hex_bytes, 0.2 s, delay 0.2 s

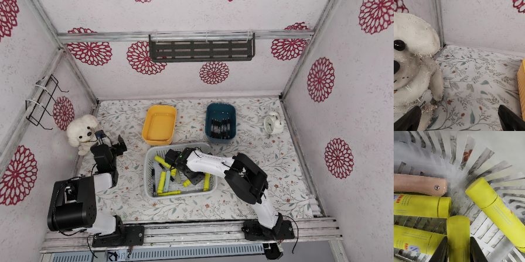R 1 916 357, 17 97 17, 63 3 -78, 24. L -402 821 493, -31 30 90, 94 -1 33, 92. Camera 951, 1 83 55, 100 -1 0

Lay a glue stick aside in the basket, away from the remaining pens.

8027FC8028097FF807922800800800800800800000
